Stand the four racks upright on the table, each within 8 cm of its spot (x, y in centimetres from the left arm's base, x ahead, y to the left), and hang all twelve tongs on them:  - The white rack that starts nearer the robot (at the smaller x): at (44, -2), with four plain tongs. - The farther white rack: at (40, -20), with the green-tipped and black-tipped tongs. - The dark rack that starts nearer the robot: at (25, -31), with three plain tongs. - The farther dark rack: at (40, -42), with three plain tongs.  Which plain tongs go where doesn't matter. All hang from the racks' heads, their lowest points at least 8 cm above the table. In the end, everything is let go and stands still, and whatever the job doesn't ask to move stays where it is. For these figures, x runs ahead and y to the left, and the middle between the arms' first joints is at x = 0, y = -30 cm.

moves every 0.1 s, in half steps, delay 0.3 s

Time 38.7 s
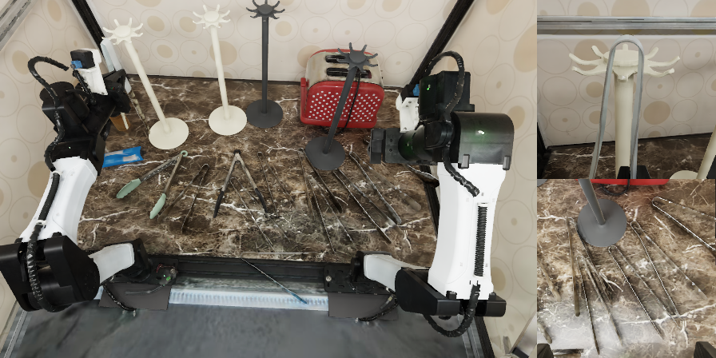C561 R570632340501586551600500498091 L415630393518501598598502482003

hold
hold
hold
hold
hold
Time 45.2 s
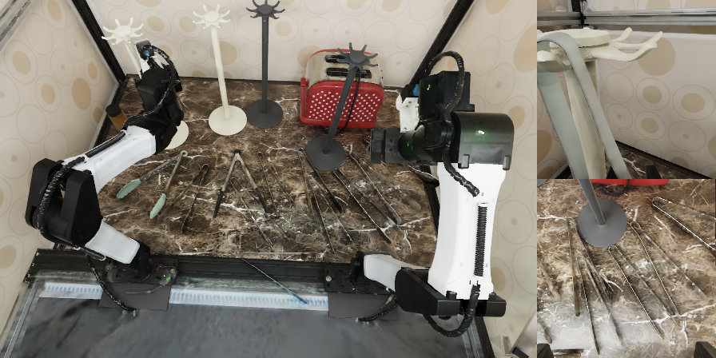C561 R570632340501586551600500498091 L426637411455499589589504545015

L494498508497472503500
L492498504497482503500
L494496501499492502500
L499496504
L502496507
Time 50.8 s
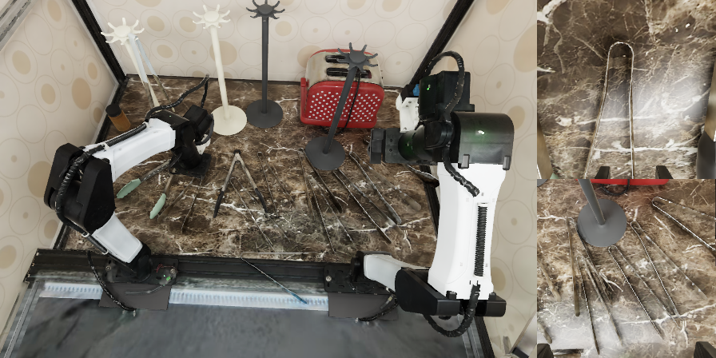C561 R570632340501586551600500498091 L451700358501600507595501470028

L492502488
L493500492
L497500495
L498500496
hold
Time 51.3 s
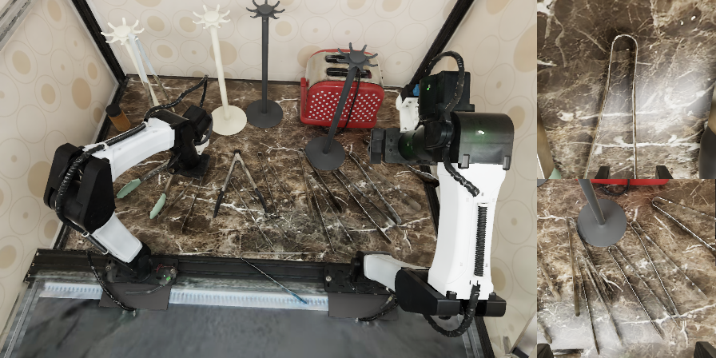C561 R570632340501586551600500498091 L450700357500600505595501470028

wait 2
L506516502501500498500
L513532503504500498500
L516546503
L513554500
L510550503
L508544506504498498500
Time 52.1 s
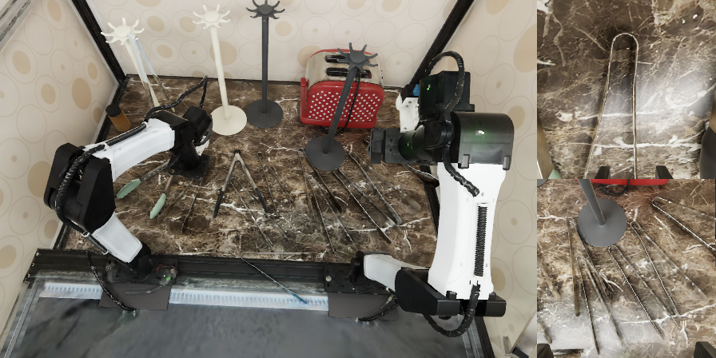C561 R570632340501586551600500498091 L450701357501600505596501471028

L506540505
L505536504
L505532504
L503528500501496498500
L501528498
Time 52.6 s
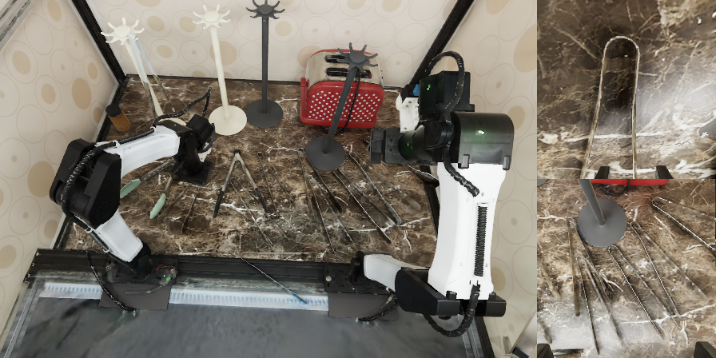C561 R570632340501586551600500498091 L451709357501600505596501471028

L499528494497498500500
L499528494
L499522494
L499516494
L499512494
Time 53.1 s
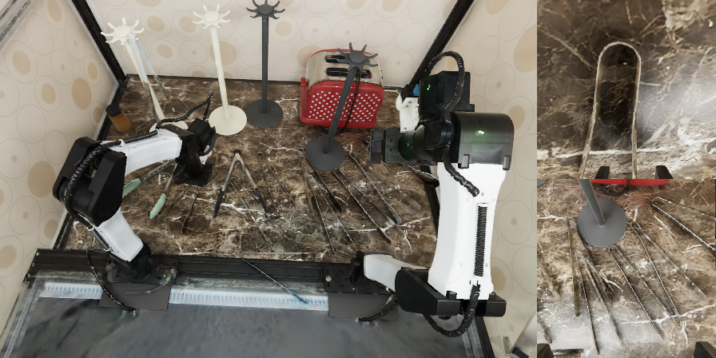C561 R570632340501586551600500498091 L451713357501600505596501471028

L499510494
L499508494
L501506498
hold
hold
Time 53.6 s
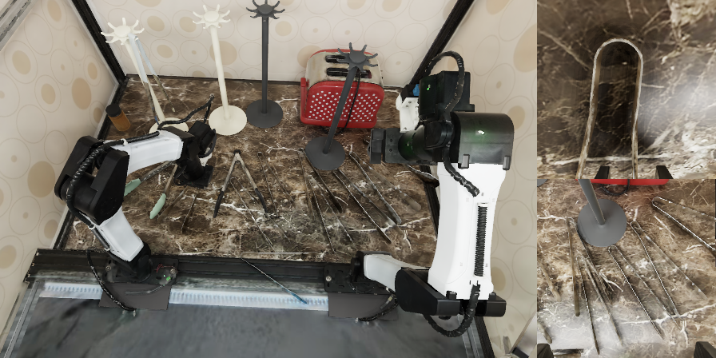C561 R570632340501586551600500498091 L451715357501600504596501471028

hold
hold
hold
L498500499500498500473
L498500499500500500473
L498498499500500500491
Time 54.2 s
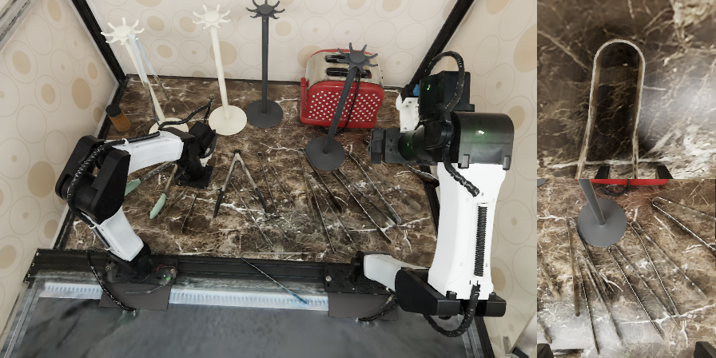C561 R570632340501586551600500498091 L451715357501600504596501472028

hold
hold
hold
L500476497
L500454497
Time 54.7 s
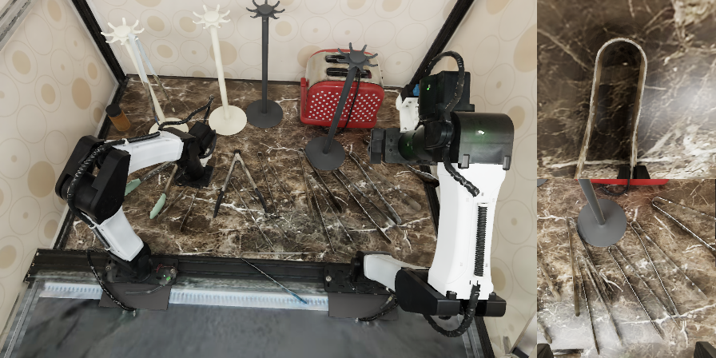C561 R570632340501586551600500498091 L451716357501600504596500472003

L500428500
L501406508
L497386529516502493498
L488378537523504490498
L473366540528506487498
L466358545534506486498
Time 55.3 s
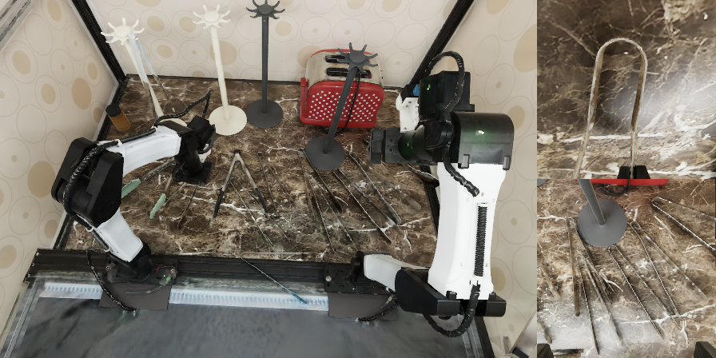C561 R570632340501586551600500498091 L451708357501600504596500472003

L458352543538508485498
L454352538542510483498
L450362534545512482498
L450370534549514480498
L452382534552514480498
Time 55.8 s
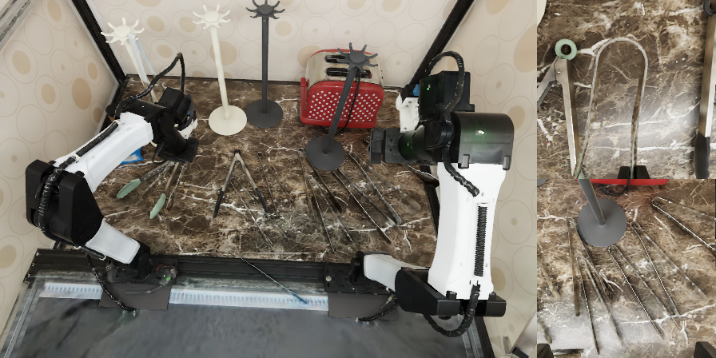C561 R570632340501586551600500498091 L445684365509597523596497472003

L457386537556514481498
L461388543561516482498
L462392544563516482498
L461400543563516482498
L462404541563516482498
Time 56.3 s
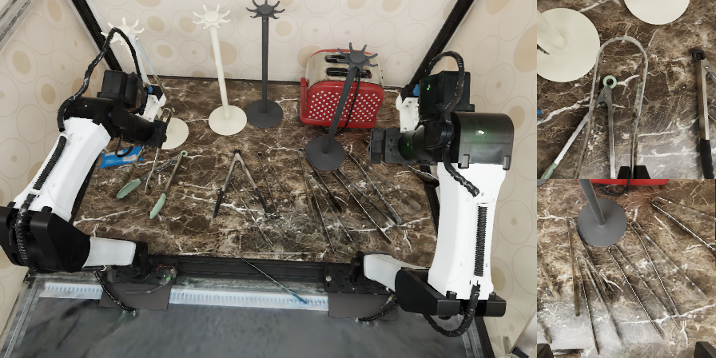C561 R570632340501586551600500498091 L432665369520586546595494470003

L463402542567518484498
L463398542571518485498
L463394542573520486498
L465388541574520488498
L465382541576522489498
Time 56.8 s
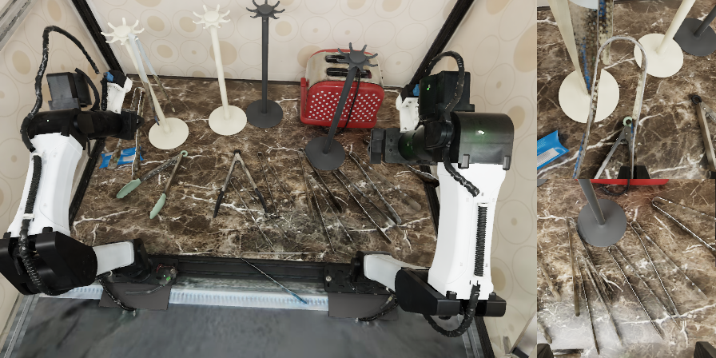C561 R570632340501586551600500498091 L420654375530567568594491468003

L464380538576522492498
L466380539576524492498
L469382542573526492498
L486390546567530493498
L501392547563532495498
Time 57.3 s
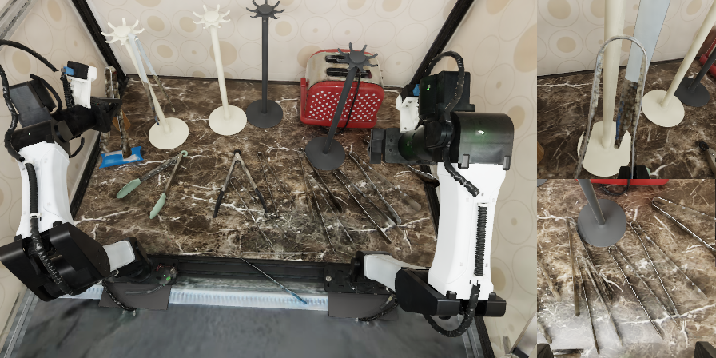C561 R570632340501586551600500498091 L409643382538537585592491463003

L515406533552528499498
L518420519543522501498
L522432508535516505498
L521442506530512504498
L521452509525512504498
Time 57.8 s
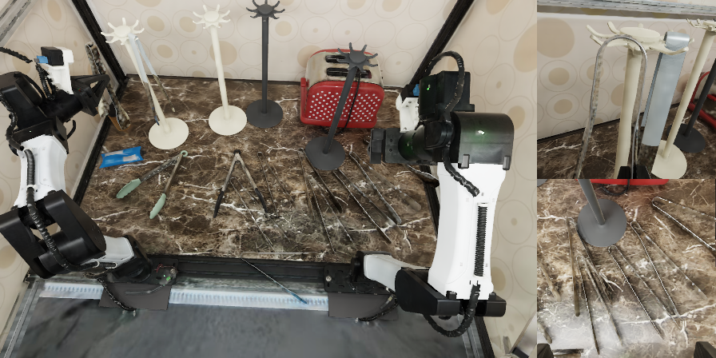C561 R570632340501586551600500498091 L405634391549510587587493451003

L517462508522510505498
L510466503518506507498
L510466498516504505498
L511466496515504507498
L509470495515504507498
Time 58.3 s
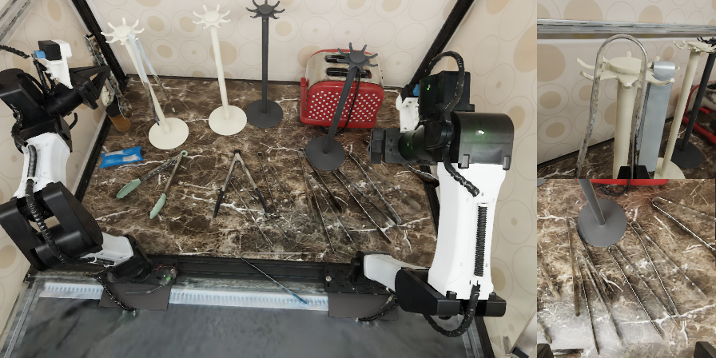C561 R570632340501586551600500498091 L406629394554500584584497446003

L509470495515504507498
L508474496512502507498
L505480497509502505498
L503484497506500502498
L501488498
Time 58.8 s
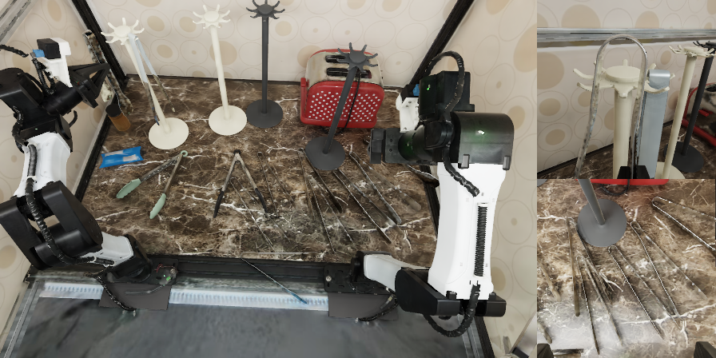C561 R570632340501586551600500498091 L407627394555497583583500445003

L498490499
L498494499
L500494500
L500494500
L500494500
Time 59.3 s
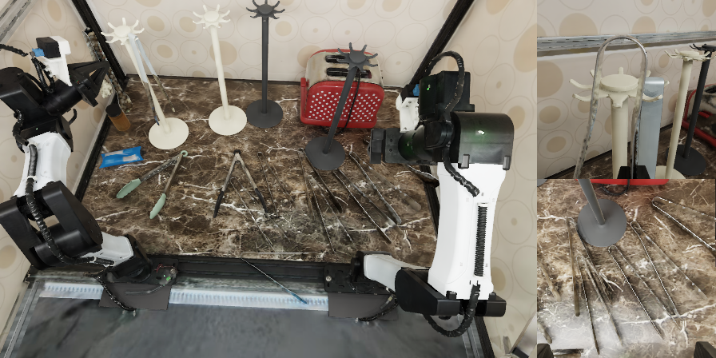C561 R570632340501586551600500498091 L408626394556496583583502444003

L501496498
L501496498
L501496498
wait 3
L501500511
L505500522
L507504526
L503512531
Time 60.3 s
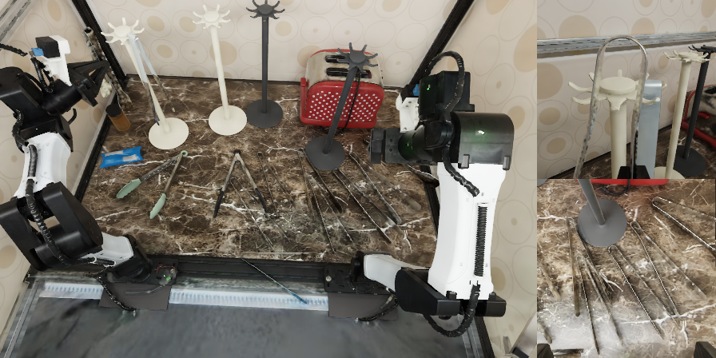C561 R570632340501586551600500498091 L408625393556495583583503444003

L498522532494496498498
L498522532494496498498
L499520530496496499498
L501518531496496499498
L502520535496496499498
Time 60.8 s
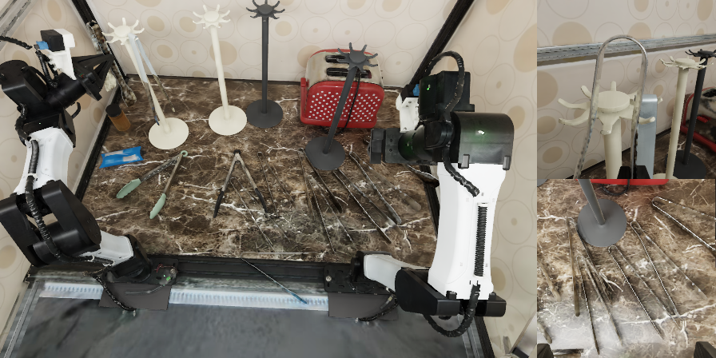C561 R570632340501586551600500498091 L411623396558494582582504443003

L503522538496496499498
L503532538496496499498
L501538537497494500498
L497548529494494498498
L494552521494496495498
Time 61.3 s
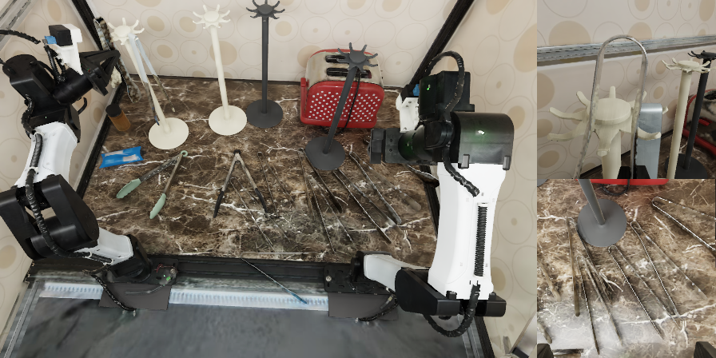C561 R570632340501586551600500498091 L414623400558494581582503442003

L492552514492496494498
L493558512489496491498
L493556512490496490498
L494554511490498490498
L494550511492498491498
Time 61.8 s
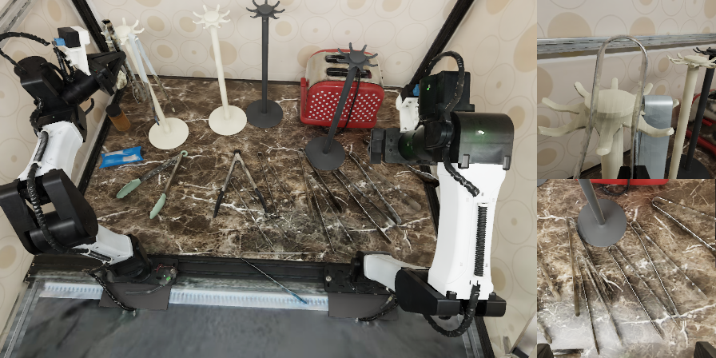C561 R570632340501586551600500498091 L415627403557495582582501443003

L495550509491498492498
L495550509492498494498
L495548509492498494498
L495544509494498495498
L495538509493498497498
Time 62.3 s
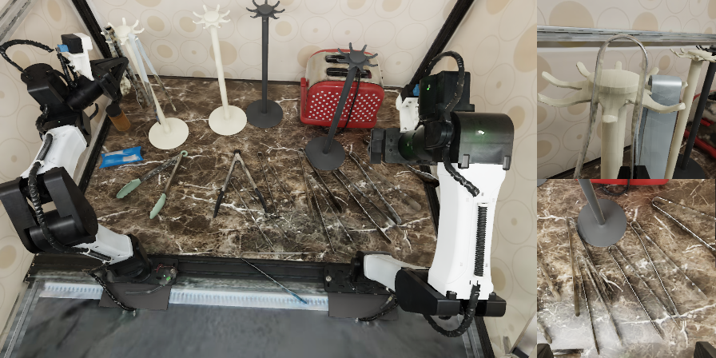C561 R570632340501586551600500498091 L415630403556495582582496444003

L495536509493498497498
L495534509493498497498
L495534509494498498498
L497532507494498498498
L496522505
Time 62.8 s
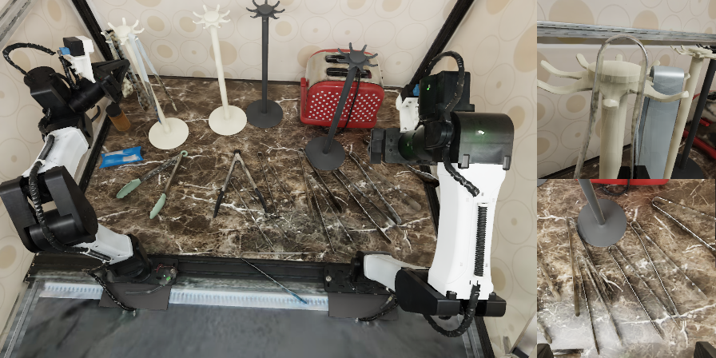C561 R570632340501586551600500498091 L415632403556494583582495444003

L499506502
hold
hold
hold
hold
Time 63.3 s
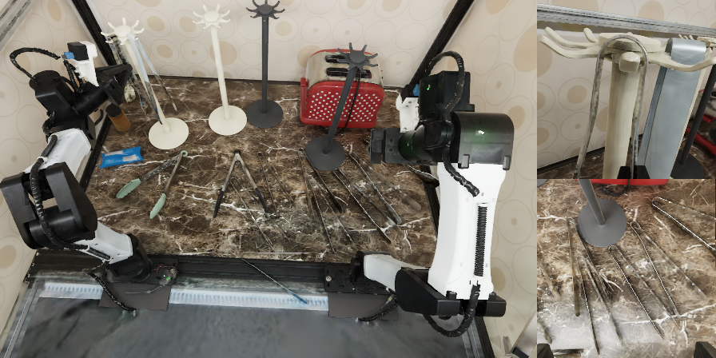C561 R570632340501586551600500498091 L414636404555496583583492445003

L500500500500500500514
L500498500500500500513
L500500500500500500510
hold
hold
hold
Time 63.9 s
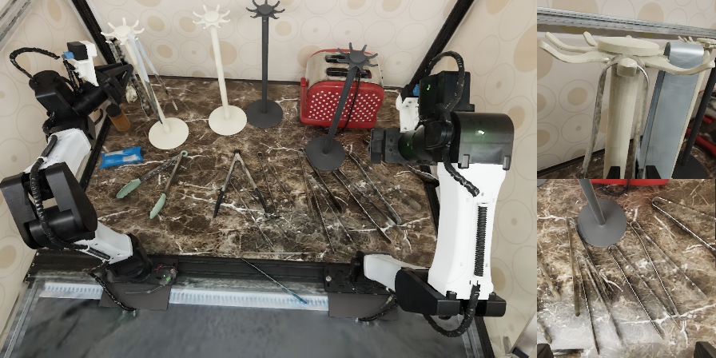C561 R570632340501586551600500498091 L414636404555496583583493445015

L501502498504496508500
L504502498509492515500
L511502496509480518500
L515502491507470516500
L518496491504460511500
L513494497504452508500
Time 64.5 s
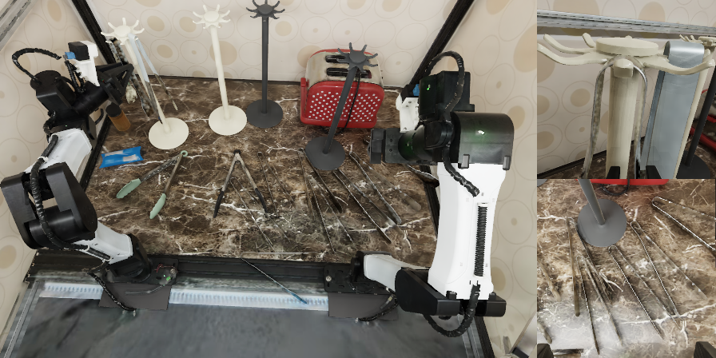C561 R570632340501586551600500498091 L415636404554496584584496446015

L507500503501448506500
L501506508497444503500
L494508511495442503500
L491508511495440503500
L487508510496438502500
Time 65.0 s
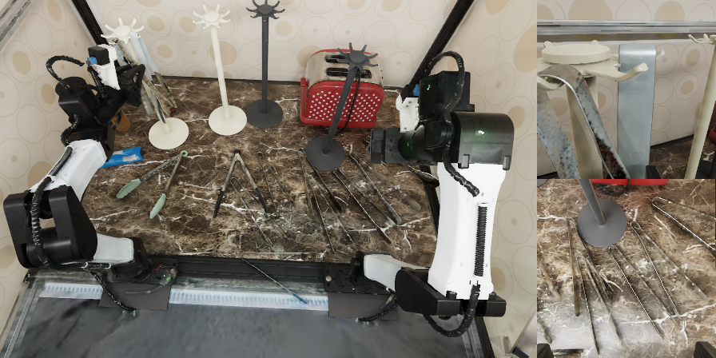C561 R570632340501586551600500498091 L422635404535495593594502465015

L485508509496436502500
L482506509496436502500
L483506512495434503500
L482502519496434502500
L481492518497434503500
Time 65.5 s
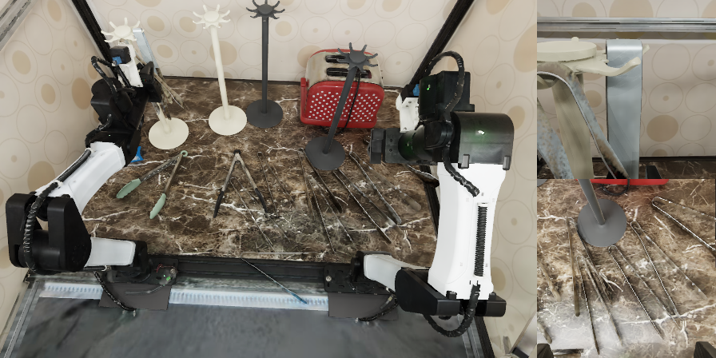C561 R570632340501586551600500498091 L427636406503497600600502497015

L479488516499434502500
L477488512499438502500
L477488507502452501500
L476488504502456501500
L481488505502458501500
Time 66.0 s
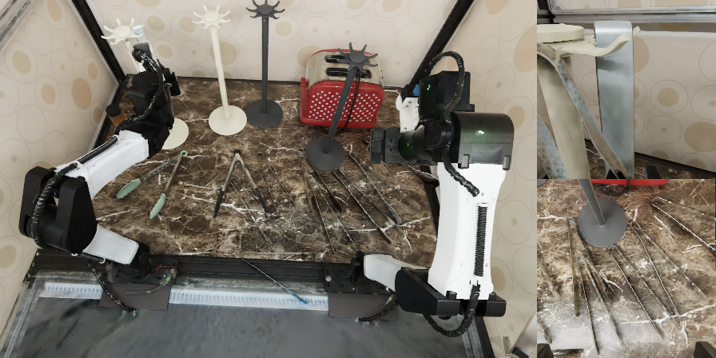C561 R570632340501586551600500498091 L429638411469500595595504531015

L490486510502460501500
L494486511500464500500
L491488508500464500500
L490490502500474500500
L493498499499484502500
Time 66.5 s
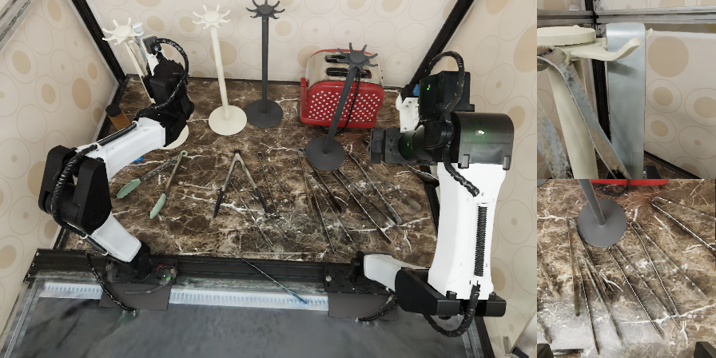C561 R570632340501586551600500498091 L427638414446500584584505554015

L494500498496492502500
hold
L502498504
L503498505
L503500505
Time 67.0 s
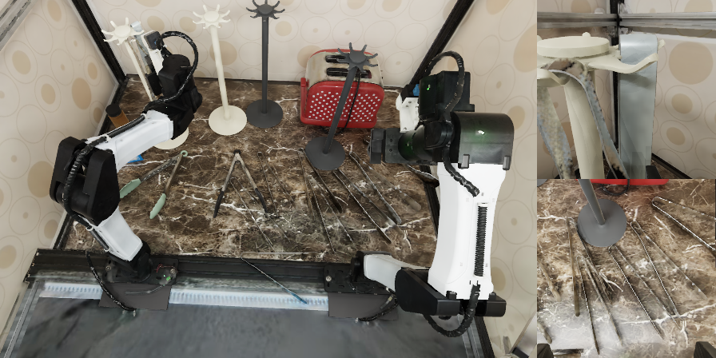C561 R570632340501586551600500498091 L426637414435499576576504565015

L502504504
L503504503
L502504501
hold
hold
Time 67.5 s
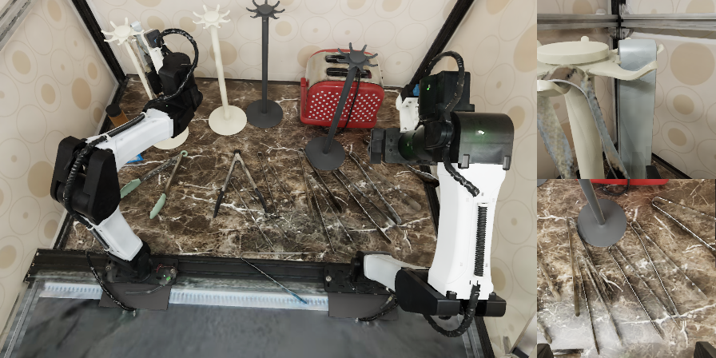C561 R570632340501586551600500498091 L426636415435499576576504565015

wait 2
L520500485
L541500469
L558510457497504497500
L559520450492506494500
L545540444485510490500
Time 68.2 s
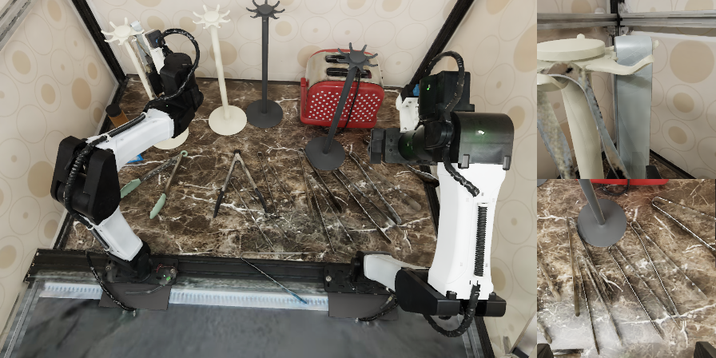C561 R570632340501586551600500498091 L427636414435500576576505565015

L532552441480512484500
L512544450484508485500
L512556453480508484505
L518570453474510481505
L518568455475510483500
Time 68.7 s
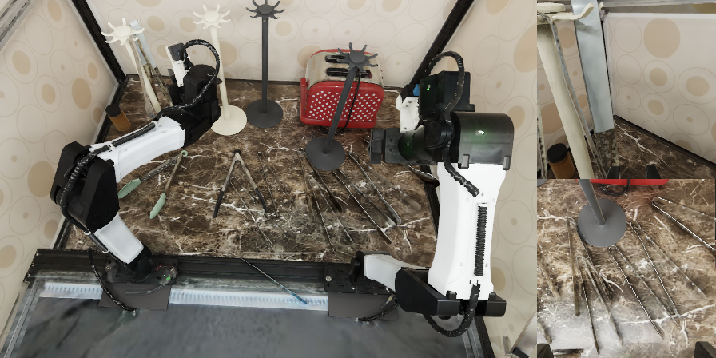C561 R570632340501586551600500498091 L441641407442508581582508557015

L519566451474510479500
L520562447472510475500
L516550451476508476500
L520548447476506473500
L521548442474504471500
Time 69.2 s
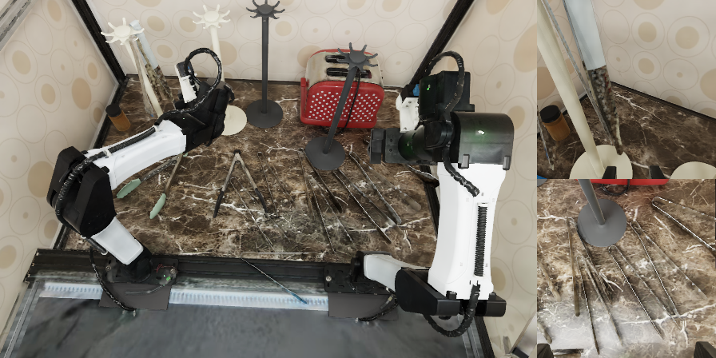C561 R570632340501586551600500498091 L447655399450526582586511549019

L517538450479502475500
L520540447474502474505
L521546442472500475505
L519538448475500477500
L524544445471498479500
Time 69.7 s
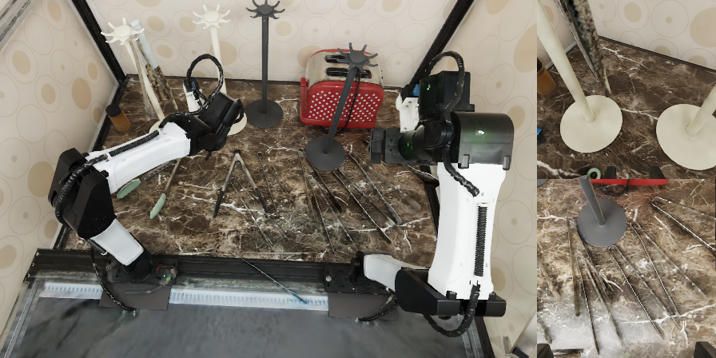C561 R570632340501586551600500498091 L454666391460547579590508542020

L528550440466498478500
L524544448471496482500
L525552440468496482500
L527554437465494482500
L524546445468494485500
